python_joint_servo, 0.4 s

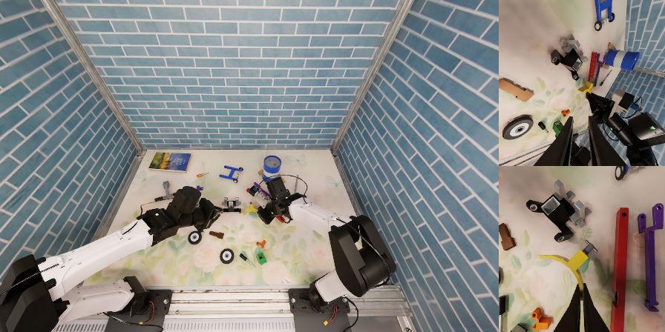R joints 25 91 51 -23 -16 -21, 306 -114 57, 27 43 -86, 76 -64 -8, 4. L joints -40 75 47 -17 8 -91, 263 48 146, 45 -57 -69, 54 -45 72, 21. Camera -53 -58 801, 64 -1 -77, -1 -100 1
right.servo_j([0.431, 1.595, 0.893, -0.407, -0.274, -0.360])
right.gripper.move(0.004)
left.servo_j([-0.705, 1.303, 0.826, -0.297, 0.140, -1.581])
left.gripper.move(0.021)

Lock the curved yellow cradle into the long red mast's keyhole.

right.servo_j([0.407, 1.588, 0.980, -0.470, -0.337, -0.297])
right.gripper.move(0.000)
left.servo_j([-1.019, 1.398, 0.731, 0.168, -0.482, -1.727])
